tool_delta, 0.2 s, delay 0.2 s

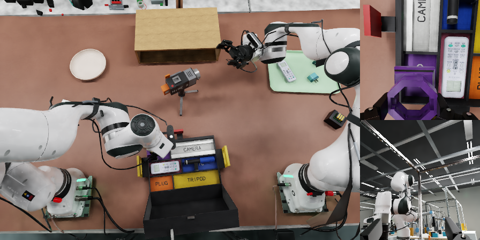R 181 780 569, -77 -50 -39, -45 0 89, 90. L -116 945 198, -1 100 2, 14 2 -99, 69. Camera 1048, 0 94 33, 100 0 0

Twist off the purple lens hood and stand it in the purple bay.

R500500500500500500499 L509507502499501503459
